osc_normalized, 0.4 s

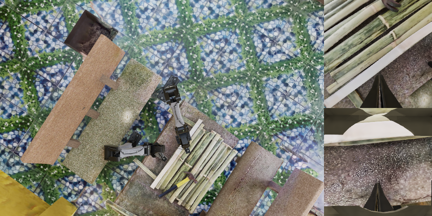R 208 -180 29, 44 -7 -89, -13 -99 2, 1. L 318 -10 106, 38 -32 -87, -62 -78 2, 3. Camera 73 126 2012, -2 -1 -100, 83 55 -2

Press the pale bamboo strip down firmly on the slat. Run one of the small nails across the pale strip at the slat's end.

[0.000, 0.000, -0.059, 0.000, -0.005, -0.003, 1.00, -0.036, 0.365, 0.027, 0.023, 0.043, 0.208, 0.94]
